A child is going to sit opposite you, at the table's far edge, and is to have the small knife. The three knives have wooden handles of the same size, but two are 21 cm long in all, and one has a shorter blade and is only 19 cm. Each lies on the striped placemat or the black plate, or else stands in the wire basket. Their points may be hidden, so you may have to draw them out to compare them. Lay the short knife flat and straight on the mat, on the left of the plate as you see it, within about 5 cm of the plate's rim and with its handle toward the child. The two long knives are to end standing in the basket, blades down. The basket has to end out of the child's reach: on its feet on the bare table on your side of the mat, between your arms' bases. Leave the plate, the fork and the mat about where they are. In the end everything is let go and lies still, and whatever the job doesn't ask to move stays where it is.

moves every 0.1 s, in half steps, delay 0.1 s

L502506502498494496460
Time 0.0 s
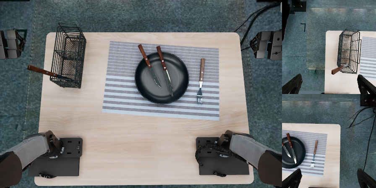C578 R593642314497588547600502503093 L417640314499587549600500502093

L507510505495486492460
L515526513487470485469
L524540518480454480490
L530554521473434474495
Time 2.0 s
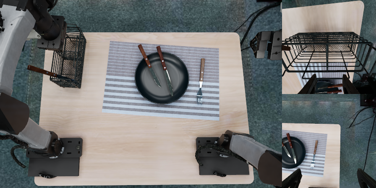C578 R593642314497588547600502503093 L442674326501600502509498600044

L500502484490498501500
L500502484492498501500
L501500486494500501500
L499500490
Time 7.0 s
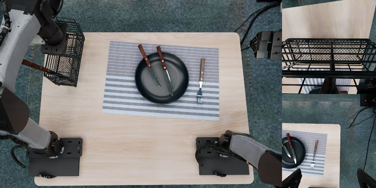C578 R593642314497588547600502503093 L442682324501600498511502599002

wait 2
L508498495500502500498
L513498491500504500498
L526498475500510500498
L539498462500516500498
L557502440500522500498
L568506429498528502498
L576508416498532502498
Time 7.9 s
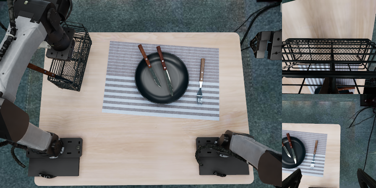C578 R593642314497588547600502503093 L449680318501600499521501598002

L580510410500534502498
L577510402500536502498
L575510402500534500498
L571510403500534500498
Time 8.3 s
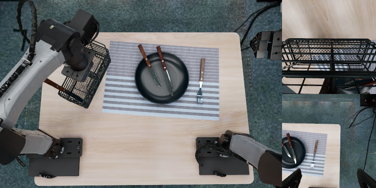C578 R593642314497588547600502503093 L464680303500600498543501590002

L567514401500534502498
L562516396498534502498
L560514394498534502498
L554514392500532502498
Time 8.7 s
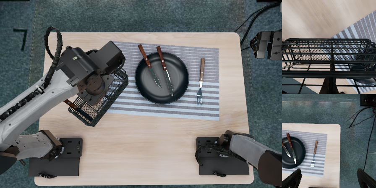C578 R593642314497588547600502503093 L476679285500600499563501577002

L550514389500532502498
L543514387498530502498
L541514388498530504498
L536516394500528504498
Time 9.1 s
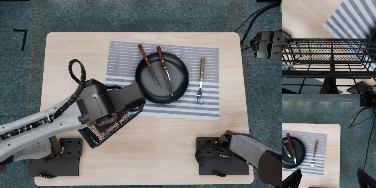C578 R593642314497588547600502503093 L485679266500600499580500560002

L532518398500526504498
L526524417500520504498
L524530431500514504498
L520538454500508504498
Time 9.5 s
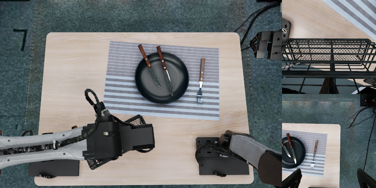C578 R593642314497588547600502503093 L490680248500600499590501544002

L517544468500504502498
L511550485
L505552493
L506548497
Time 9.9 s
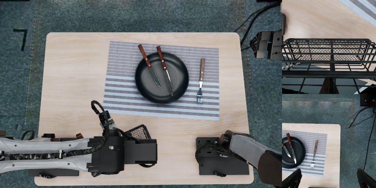C578 R593642314497588547600502503093 L491683243500600499591500540002

L506544499
L506538499
L504534500
L502530500
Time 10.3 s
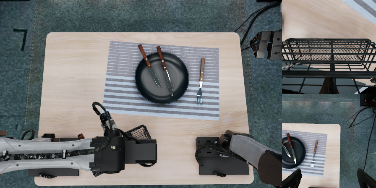C578 R593642314497588547600502503093 L492686243501600499591500541002

L500528498
L500526498501498506525
L498526498501498506525
L498526498501500506518
